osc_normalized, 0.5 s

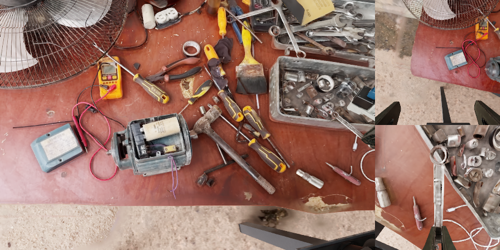R 238 -380 110, 15 2 -99, 63 -77 8, 9. L 272 358 306, 44 1 -90, 1 -100 0, 92. Camera 191 70 573, 28 -15 -95, -18 -98 10

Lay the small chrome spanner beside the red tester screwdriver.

[-0.283, 0.168, -0.161, -0.006, -0.007, 0.069, 1.00, 0.000, 0.000, 0.000, 0.000, 0.000, 0.000, -1.00]
